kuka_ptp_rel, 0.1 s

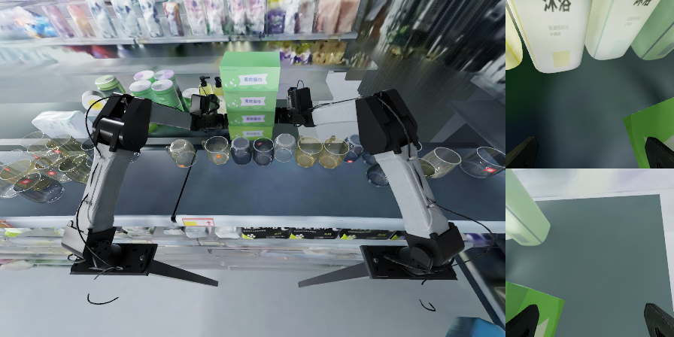R joints 25 148 109 5 4 17, 615 -125 30, 78 28 -55, 21 -96 -19, 92. L joints -19 147 102 9 3 -11, 611 173 3, 74 -32 -59, -26 -95 19, 92. Camera -76 -3 545, 59 3 -81, 1 -100 -3

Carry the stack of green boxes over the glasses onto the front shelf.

R: PTP_REL {A1 0.00, A2 -0.05, A3 -0.12, A4 0.06, A5 0.12, A6 0.02}
L: PTP_REL {A1 0.06, A2 -0.01, A3 -0.01, A4 0.00, A5 0.04, A6 0.05}
